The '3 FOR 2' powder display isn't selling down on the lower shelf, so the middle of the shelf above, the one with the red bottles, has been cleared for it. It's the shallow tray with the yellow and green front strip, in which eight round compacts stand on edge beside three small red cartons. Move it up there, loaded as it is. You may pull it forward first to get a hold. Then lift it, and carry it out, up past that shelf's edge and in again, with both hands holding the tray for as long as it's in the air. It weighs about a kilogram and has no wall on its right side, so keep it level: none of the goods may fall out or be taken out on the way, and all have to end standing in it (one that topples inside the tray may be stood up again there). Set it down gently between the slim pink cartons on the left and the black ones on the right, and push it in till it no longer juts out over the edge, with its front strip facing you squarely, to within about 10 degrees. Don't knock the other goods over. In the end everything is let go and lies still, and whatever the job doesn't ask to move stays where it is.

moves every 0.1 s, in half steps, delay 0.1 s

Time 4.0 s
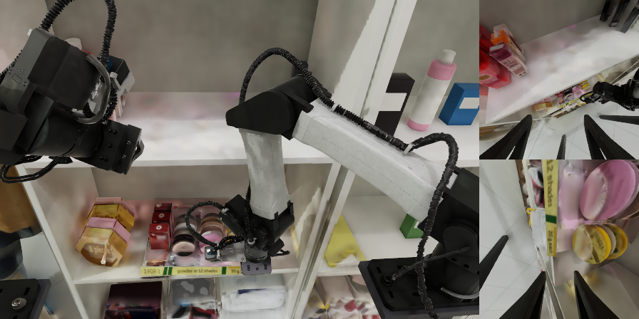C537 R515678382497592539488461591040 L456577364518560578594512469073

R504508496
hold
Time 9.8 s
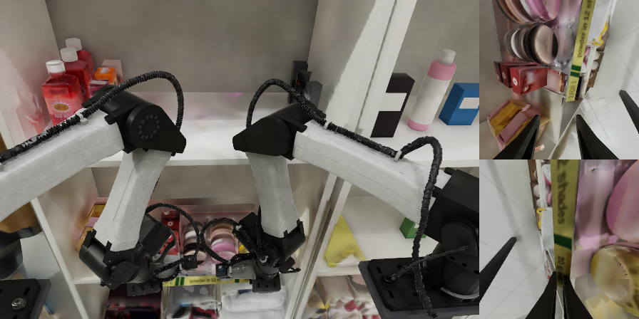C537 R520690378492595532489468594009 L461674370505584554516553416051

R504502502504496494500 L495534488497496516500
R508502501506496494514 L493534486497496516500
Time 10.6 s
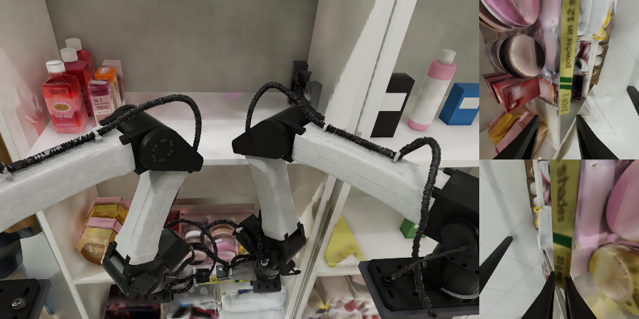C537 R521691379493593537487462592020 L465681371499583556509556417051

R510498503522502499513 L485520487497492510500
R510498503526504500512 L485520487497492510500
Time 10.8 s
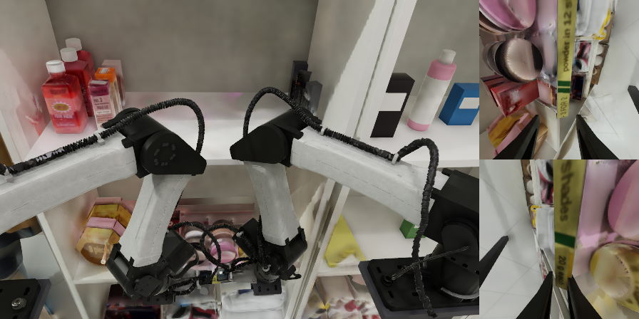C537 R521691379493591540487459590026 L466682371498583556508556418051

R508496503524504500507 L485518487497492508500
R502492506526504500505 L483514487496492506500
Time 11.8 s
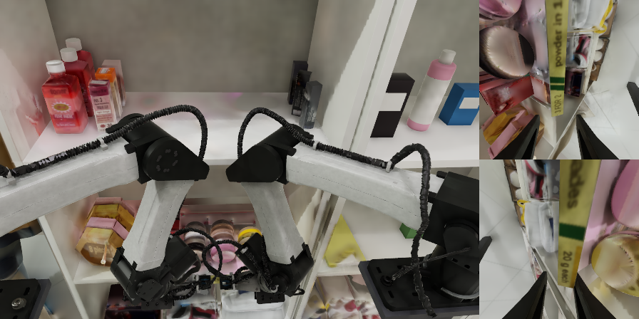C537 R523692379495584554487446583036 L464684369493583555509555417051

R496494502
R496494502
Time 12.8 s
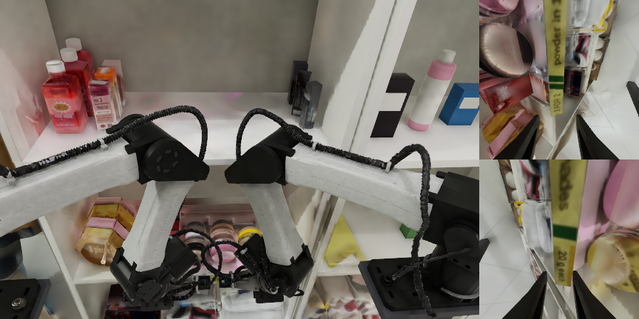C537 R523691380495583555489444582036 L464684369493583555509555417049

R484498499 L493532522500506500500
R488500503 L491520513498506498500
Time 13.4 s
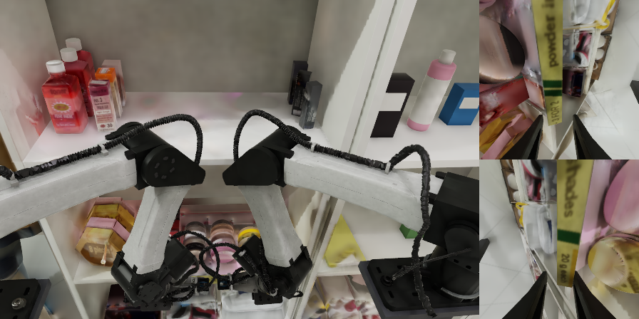C537 R522691379494583555487444582036 L463689372493583556506556417038

R496500504498500500492 L501514510498504496489
R498500504498500498484 L498506504498504496484
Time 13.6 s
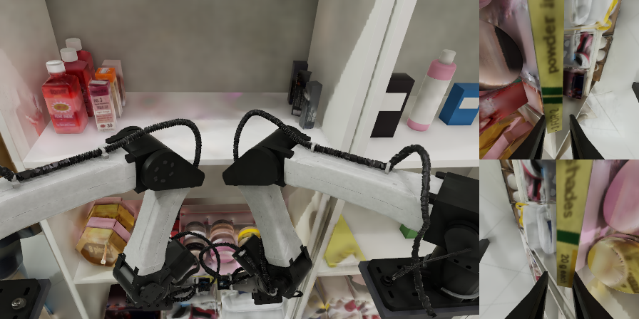C537 R522691379494583556487444582029 L463690372493583556507556418028

R500500502498500498484 L500504504498504496484
R498500502498500498486 L500504504498504496486
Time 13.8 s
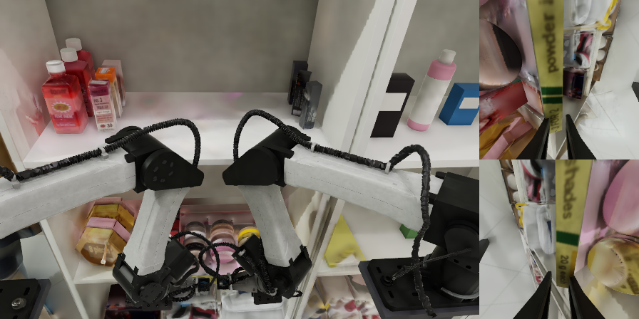C537 R521691380494582556488443582016 L463690373493582556507557418015

R500502498496500498489 L500506500496504498490
R500502498496498498490 L500506500496504498491
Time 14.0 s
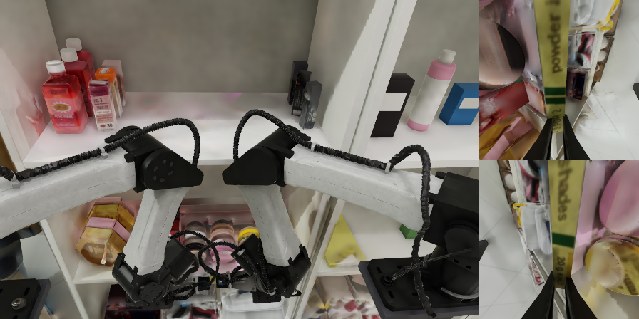C537 R521691380494582556489443582013 L463690373493582556507557418014

R500502498498496498491 L500506500496504498495
R498498498498496498495 L500502500496504498495
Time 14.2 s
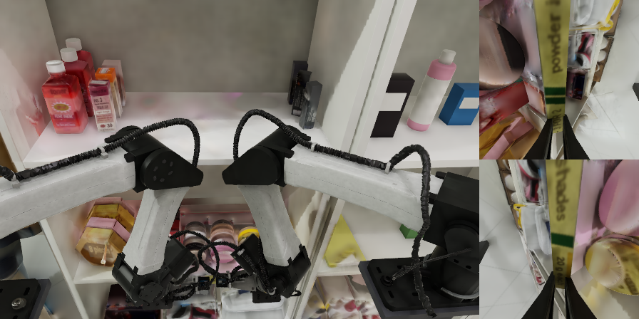C537 R521691380494582556490443582013 L463690373493582556507557418014

R496492498498496498495 L500498500496504498495
R498484498498496498495 L500490500
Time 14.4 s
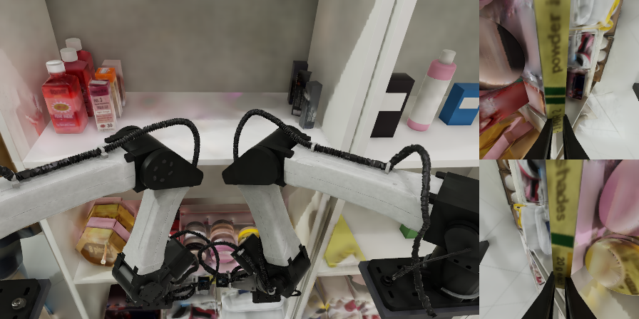C537 R521691380494583556490444582013 L463690373493582556507557418014

R496476500 L500480500
R498468500 L504472504
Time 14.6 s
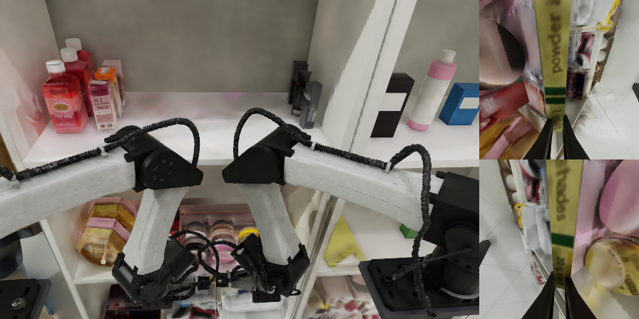C537 R521691379494583555489445583013 L463690373494583556508556418014

R498464500 L504464504
R496468506 L505466508
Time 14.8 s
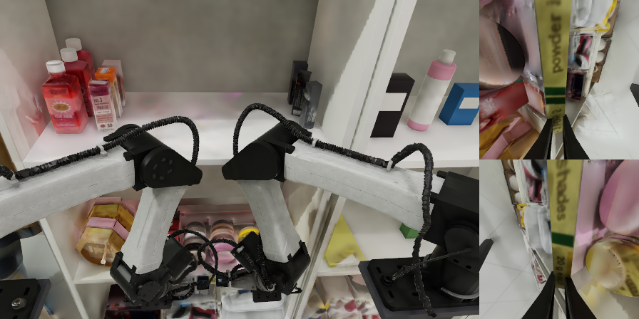C537 R521689378494585553488447584013 L463689372496584554508555417014

R497476510508498499490 L503472512
R495480514510498499490 L503474516504504504490
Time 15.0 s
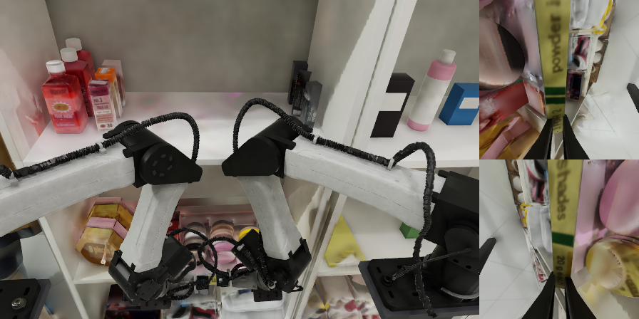C537 R521689378494586552488448585013 L463689371496584554509554416014

R495480514510500501490 L503476516504502504490
R497480514510500501490 L503476516504502504490
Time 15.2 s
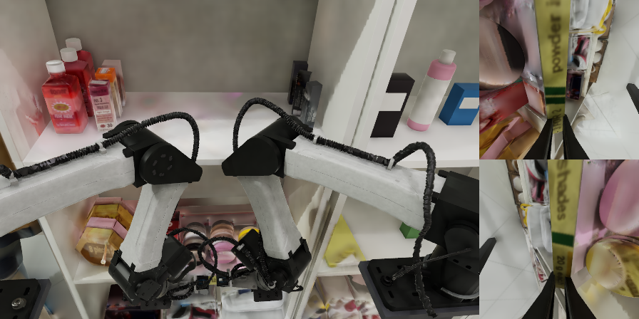C537 R521689378494586552488448585013 L463689371496584554509554416014

R497480516510500501490 L503476516504504504490
R497482516510500501490 L501476518504502504490
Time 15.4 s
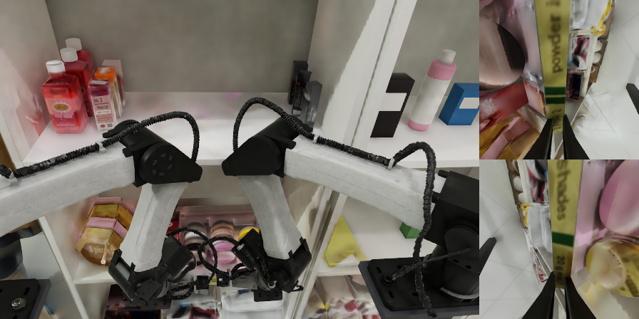C537 R522688377494586551488449585013 L463688371497585552508552415014

R495484516510500501490 L501478520506502506490
R493486518512500499490 L501482522508502505490
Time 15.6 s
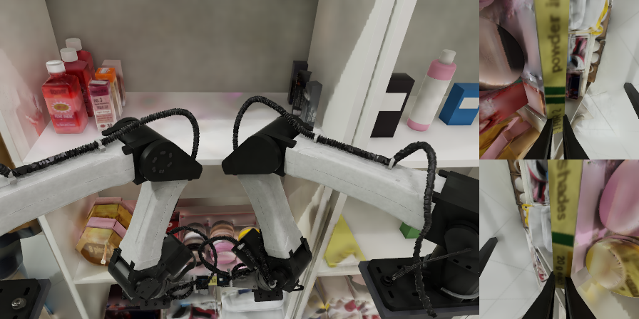C537 R521688377493586551488449585013 L463688370497586552508552415014

R495486518512500499490 L503484522510502505490
R497488518512500499490 L503486522510502503490
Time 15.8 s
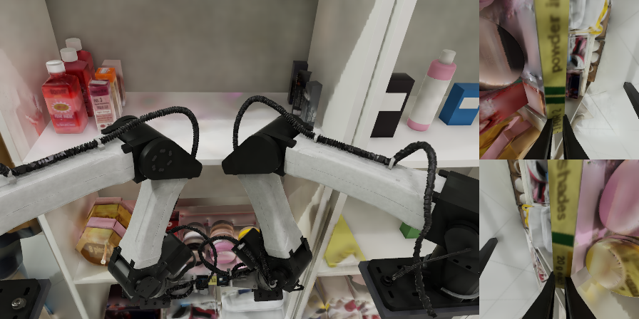C537 R521688377493586551488449585013 L463687370497586552508552415014

R497488518510500499490 L503486522510502503490
R495490516510500499490 L501488518508502503490
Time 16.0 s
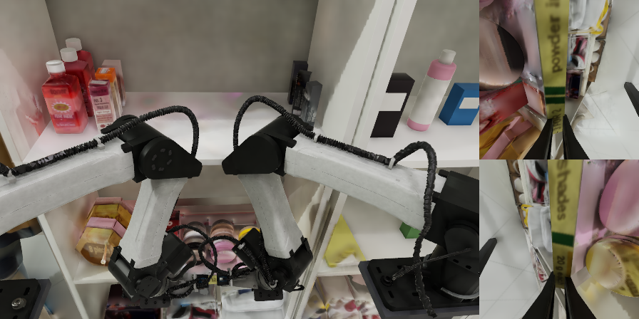C537 R522687378493585552489448585013 L463687371497585552507552415014

R495492514508500497490 L501492514508500503490
R497494510506498498490 L503494510
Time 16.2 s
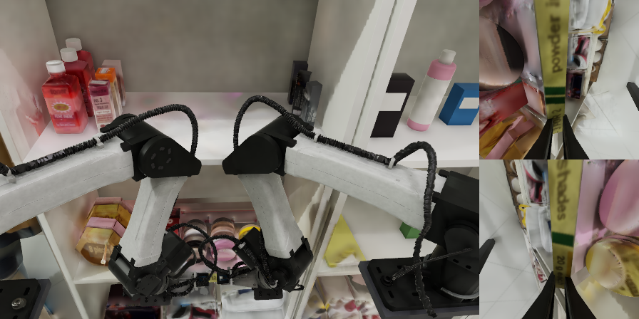C537 R521687379493584553489446584013 L463686372496584554507554416014

R499496508 L502496506
R498498504 L502498504
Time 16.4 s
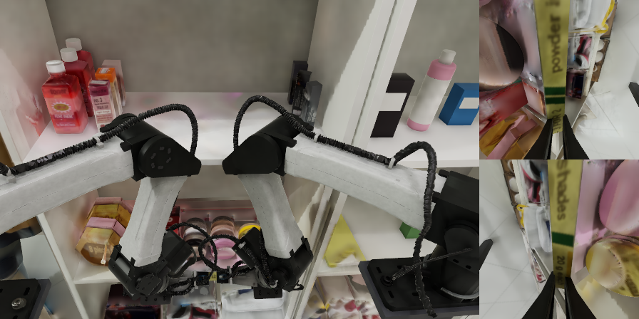C537 R521686379493584555489445583013 L463686373495584555507555417014

hold
hold
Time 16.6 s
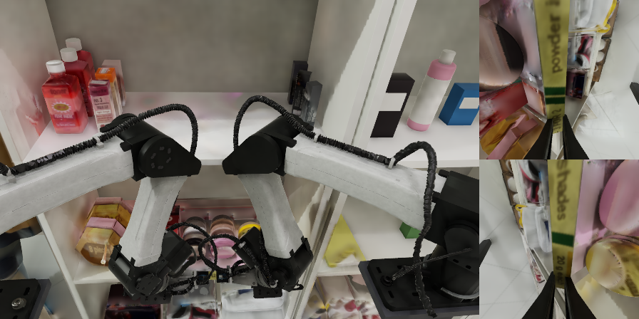C537 R521686380493583555489444582013 L463686373495583555507555417014

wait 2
R502488498 L498486498
R502474498 L498472498498500500490
R498448498 L500446500
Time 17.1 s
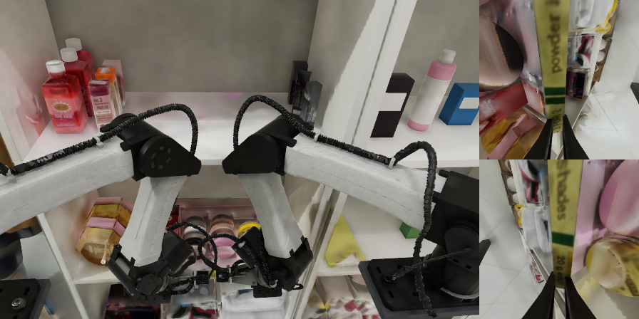C537 R521685380493583555489444582013 L463684373495583555507556417014

R496430498496500498490 L498428500
R496412494 L498410498
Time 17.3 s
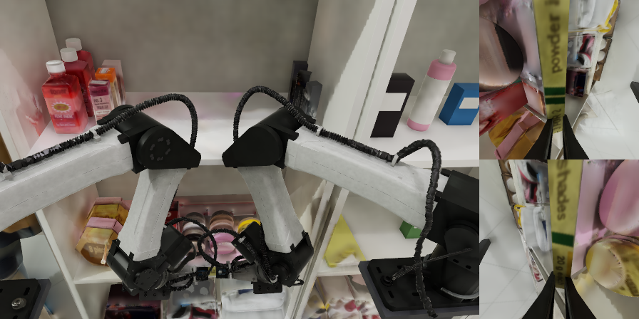C537 R521679380493583555488444582013 L462679373494583555508556417014

R494404492 L496402494496502498490
R495400484494500498490 L497396488
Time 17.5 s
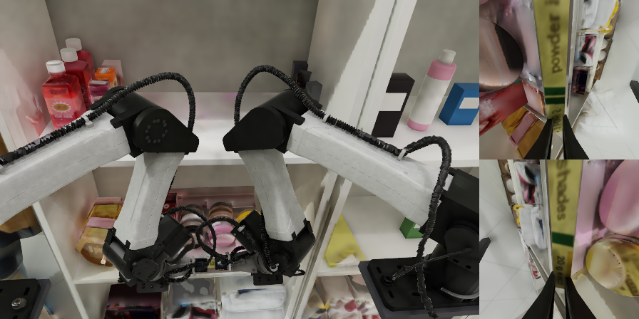C537 R520670381493583556488444582013 L462670374494583556509556418014

R495402478494500498490 L497398484494502498490
R498406464492500499490 L500402470494504498490
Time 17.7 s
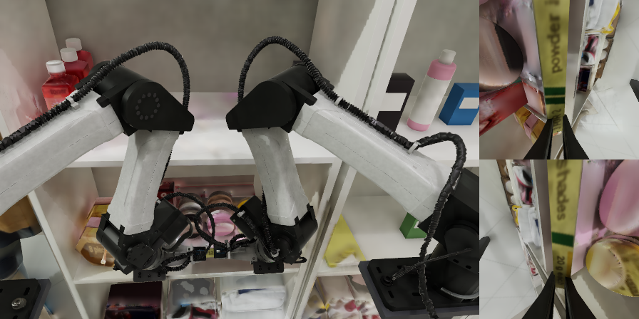C537 R519660381493582556487443581013 L461660374494582556509557418014

R501412452490500499490 L503408460492504499490
R507424429488502499490 L508418437490504499490
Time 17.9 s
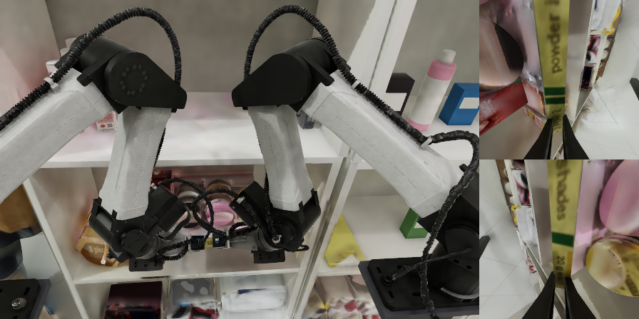C537 R518651380493582557487442581013 L460651373494582557509558419014

R512434411488502499490 L515430417488504499490
R517458397486502497490 L516454399486502499490
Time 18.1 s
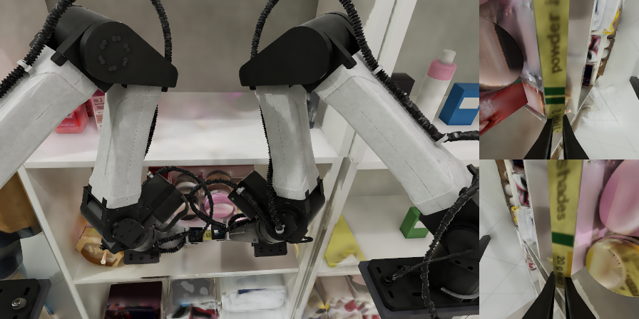C537 R519643376493581558488442580013 L460643368494582558508558419014

R521476390486500497490 L515474393486502499490
R518494407486500497490 L512490409486502499490
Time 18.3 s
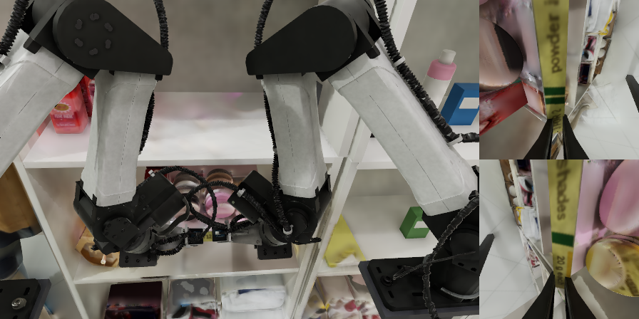C537 R520639369493582557488442581013 L461639361494582557508557418014

R518498407486502497490 L512496409488502499490
R518498403488502497490 L512496407488500499490
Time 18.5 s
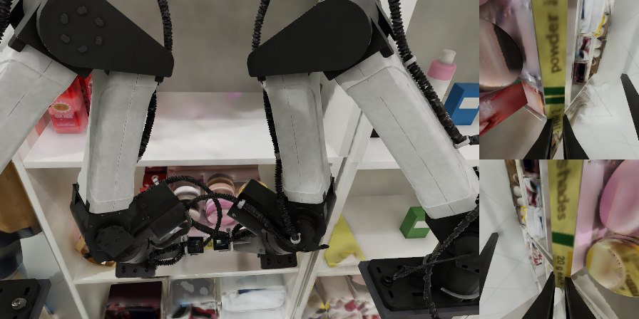C537 R520638363493582557487443581013 L462637356494583556508556418014

R518500411488502497490 L511496415490500499490
R520500407488502497490 L510496411490500501490
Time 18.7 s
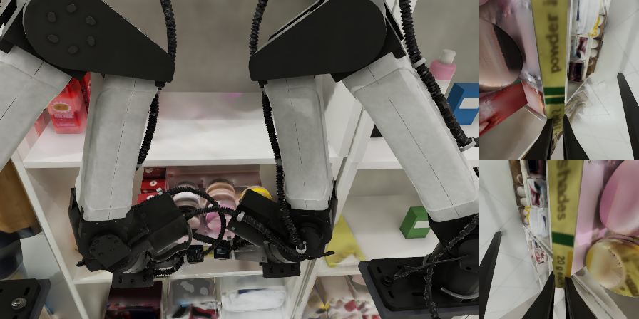C537 R521636356493582556487443581013 L463636349495583555508555417014

R518500405490502497490 L510496409492500501490
R518502413490504497490 L509498415492500501490
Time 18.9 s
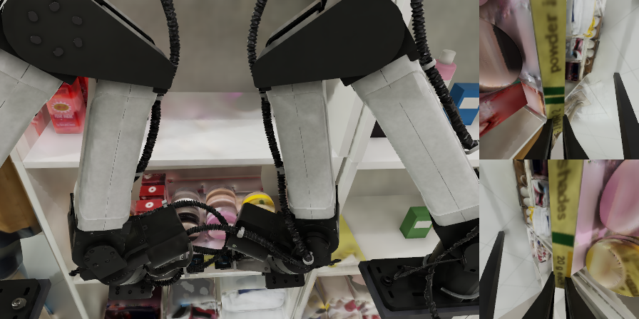C537 R522635349493583556486444582013 L464635341495584554508555417014

R518500411490504497490 L508494413492498501490
R518496409490504497490 L508490413494498502490
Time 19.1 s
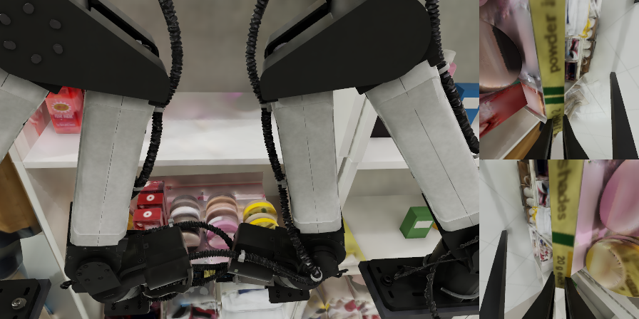C537 R523635345493583555486444582013 L465635337495584554508554416014

R519494417492506497490 L507490421
R519488417492506497490 L507484421
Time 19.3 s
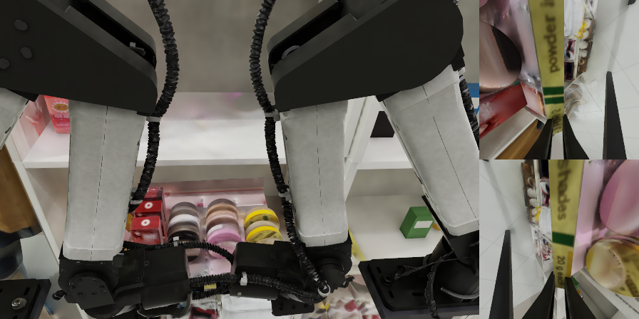C537 R524633338492583555485445582013 L465634330496585553507553415014

R519482415492508497490 L507478421498496504490
R517482423494508496490 L506476430498496504490
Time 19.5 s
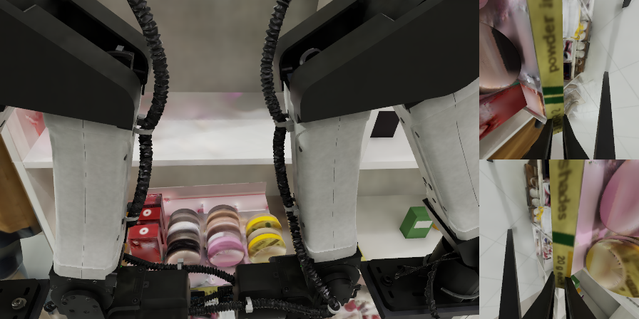C537 R525632333492583555484445582013 L467632325497585553507553415014

R515464421492510499490 L504458430498496504490
R515448419492510499490 L504440430498494506490
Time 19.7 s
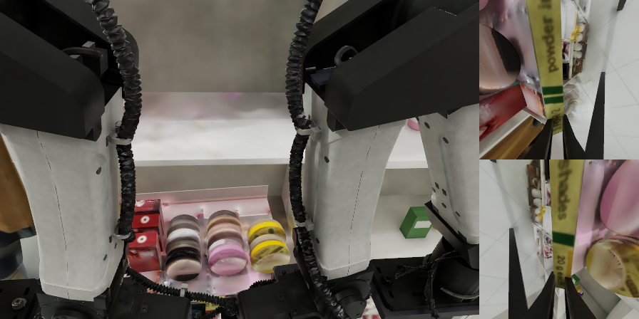C537 R526630328492583555484445582013 L467630319498586552507552415014

R516422431492512497490 L502414442500494506490
R513404449494512496490 L499396460502494506490
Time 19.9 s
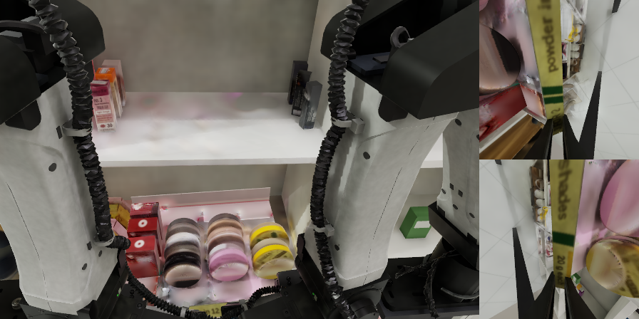C537 R527622322492585553483447583013 L469623313499587549508549413014

R508392475496512498490 L495386488505494508490
R508388494500512498490 L496380506506494508490
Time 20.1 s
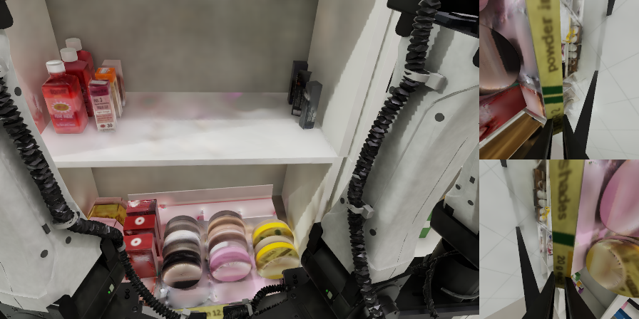C537 R527616321492585552483447583013 L469616311499587549508549413014

R508388507500512498490 L497380520506494508490
R509388515500512496490 L496380530507494510490
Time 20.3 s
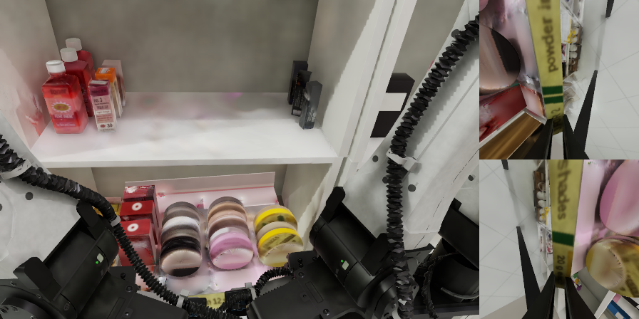C537 R527607321491585552483448584013 L469608311499588548508548413014

R508396526500512496490 L498388534509496509490
R508404528502510496490 L498396538509496509490
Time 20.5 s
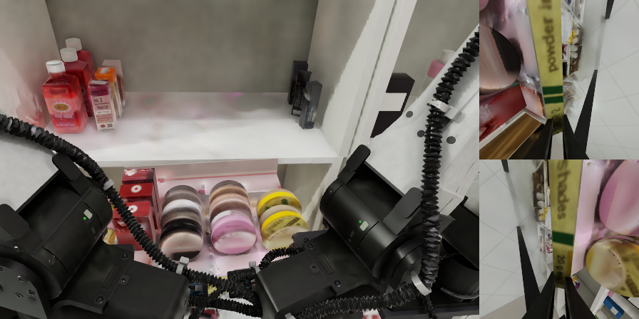C537 R527599322491586551484448584013 L469600313499588548508548413014

R506424524502510496490 L498416534509498509490
R505436520502510496490 L498428532509498509490
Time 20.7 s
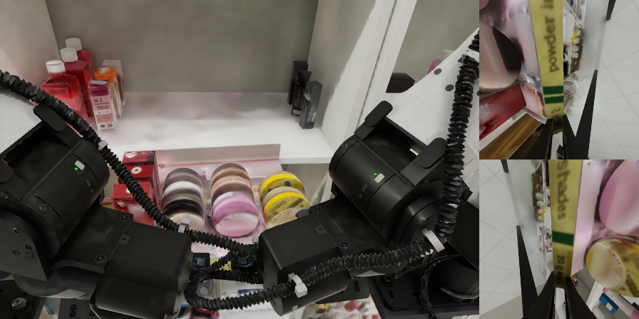C537 R528593324491586551484449584013 L470594316499588548509548412013

R505458514502510496490 L498450524509498509490
R502472506502508496490 L499466516508498507490
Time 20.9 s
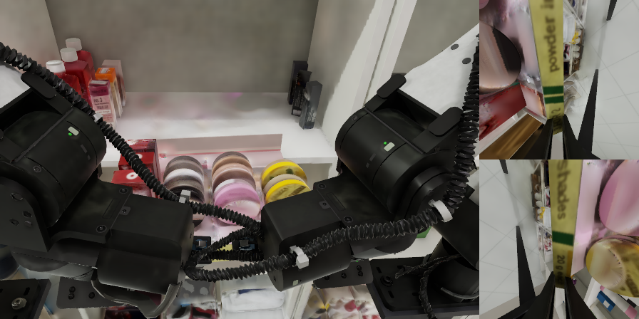C537 R528590326491586551484448584013 L470590317498588548509548413013

R500484500502508496490 L499476512508498507490
R500486498500508496490 L499480510506496508490
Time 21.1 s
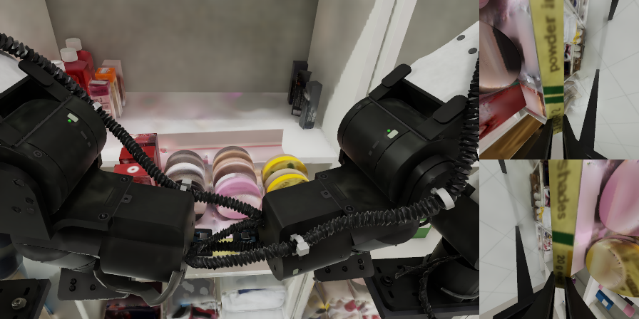C537 R528590326491585551485448584013 L470590318498588548509548413013

R500486498500510496490 L499480510506496508490
R500488498500510496490 L499480508506498508490
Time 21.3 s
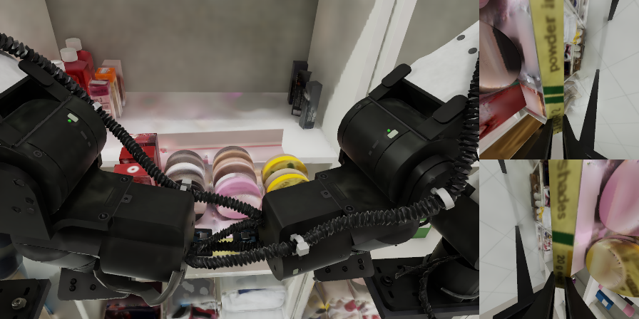C537 R528589326491585551485448584013 L469589318498587549509549413013

R500490498500508496490 L498484506506498508490
R502498498500506496490 L500490504504500506490
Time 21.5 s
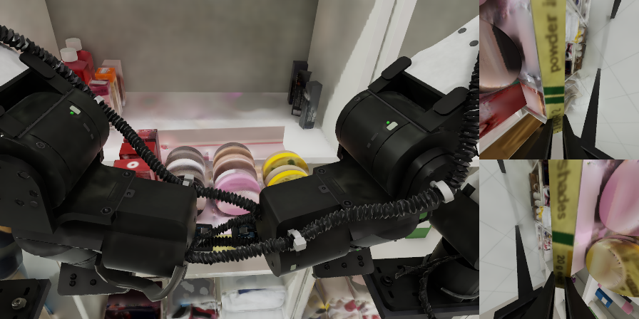C537 R528588326492585552486448584013 L469588319496587550509550414013

R502502498500506498490 L500494502
R502502498 L502496502
